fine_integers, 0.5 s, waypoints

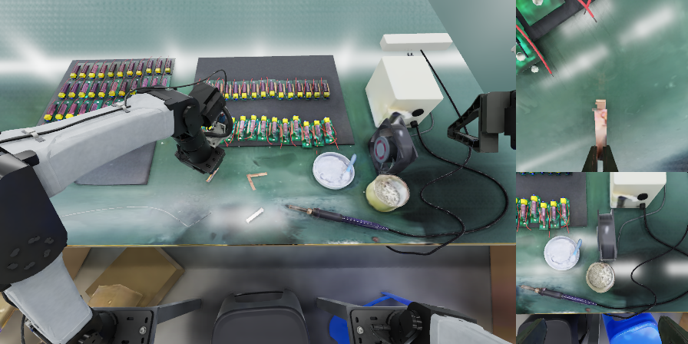R 279 -352 304, 46 0 -89, -1 -100 0, 92. L 360 114 43, 4 -2 -100, -48 -88 0, 6. Camera 85 -27 573, 44 2 -90, 0 -100 -2
27931,-35168,30445,-30493,85,-7519,9220,35963,11394,4331,30310,-7693,724,631

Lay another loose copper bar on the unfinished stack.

27930,-35160,30469,-30484,86,-7532,9220,35199,11810,2255,30404,-7701,-151,0
